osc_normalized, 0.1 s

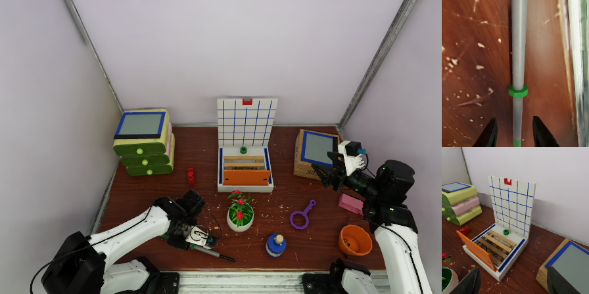R 299 -253 306, 79 57 -21, 58 -81 -1, 68. L 133 186 56, -1 -7 -100, -95 31 -2, 37. Camera -117 54 883, 63 2 -78, 1 -100 -1

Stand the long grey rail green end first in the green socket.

[0.000, 0.000, 0.000, 0.000, 0.000, 0.000, -0.54, -0.001, 0.000, -0.028, 0.000, 0.000, 0.000, 0.13]
